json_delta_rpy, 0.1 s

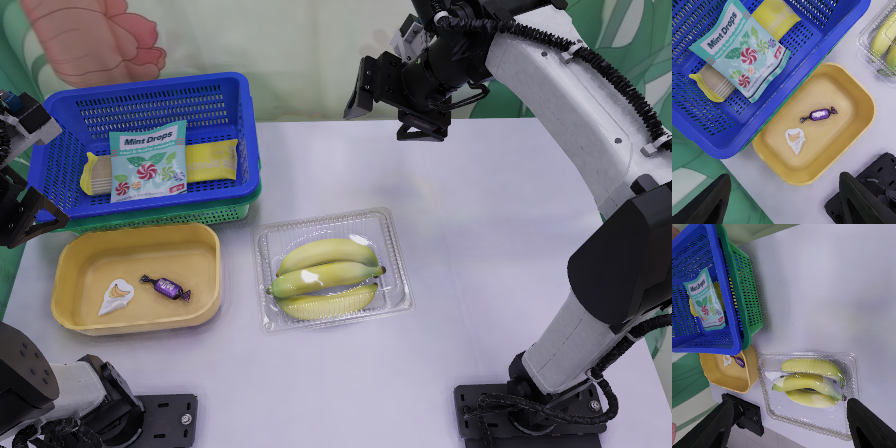R 327 -78 246, 20 47 -86, -5 -87 -49, 79. L 218 340 242, 35 -30 -89, -65 -76 1, 79. Camera -128 -9 768, 50 -2 -87, -3 -100 0

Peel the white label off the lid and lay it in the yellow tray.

{"right": {"position": {"x": -2.8, "y": -13.8, "z": 0.7}, "rotation": {"roll": -0.9, "pitch": -0.2, "yaw": 0.1}, "grip": 0.85}, "left": {"position": {"x": -0.9, "y": -0.7, "z": -0.1}, "rotation": {"roll": -0.2, "pitch": 0.2, "yaw": 0.1}, "grip": 0.85}}
